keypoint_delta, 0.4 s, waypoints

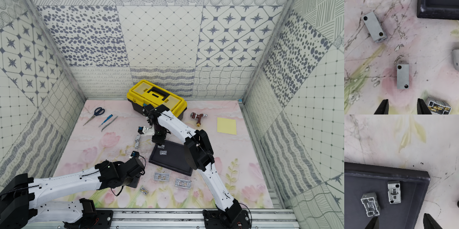R -64 811 478, -2 100 3, 15 -2 99, 48. L -185 815 277, 11 93 36, 96 -1 -27, 32. Camera 886, 0 77 63, 100 0 0

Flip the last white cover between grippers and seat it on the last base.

R500509498505498488507501497 L500500500504499499496500501
